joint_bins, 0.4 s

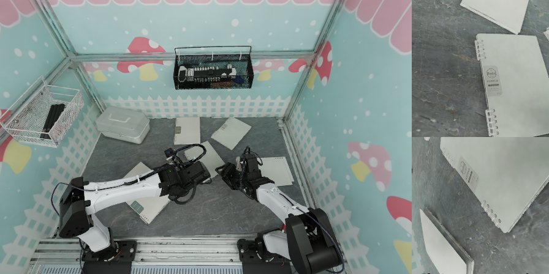R joints 15 71 31 -3 -28 61, 287 -142 110, 49 63 -61, -31 -53 -79, 60. L joints -65 97 79 -49 -46 -84, 271 19 186, 76 7 -65, 35 -88 31, 84. Camera -130 -79 882, 64 1 -77, 0 -100 -1

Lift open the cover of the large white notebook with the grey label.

166 206 199 120 101 84 163 108 69 92 60 126 122 228
